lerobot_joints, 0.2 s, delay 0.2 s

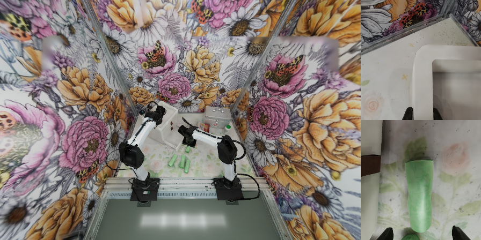R joints 47 114 92 -64 7 67, 282 -29 89, 13 -4 -99, -34 -94 -1, 61. L joints -17 98 97 -69 -44 -71, 388 306 261, 44 59 -68, 85 -51 11, 17. Camera -128 55 901, 65 -1 -76, -1 -100 1
{"right_j1.pos": 47.1, "right_j2.pos": 114.5, "right_j3.pos": 91.7, "right_j4.pos": -63.6, "right_j5.pos": 6.7, "right_j6.pos": 66.9, "right_grip.pos": 65, "left_j1.pos": -17.4, "left_j2.pos": 97.9, "left_j3.pos": 96.6, "left_j4.pos": -69.1, "left_j5.pos": -44.3, "left_j6.pos": -71.1, "left_grip.pos": 18}

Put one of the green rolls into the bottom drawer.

{"right_j1.pos": 47.2, "right_j2.pos": 114.7, "right_j3.pos": 91.6, "right_j4.pos": -63.2, "right_j5.pos": 8.0, "right_j6.pos": 65.8, "right_grip.pos": 66, "left_j1.pos": -17.4, "left_j2.pos": 97.9, "left_j3.pos": 96.6, "left_j4.pos": -69.1, "left_j5.pos": -44.3, "left_j6.pos": -71.1, "left_grip.pos": 3}
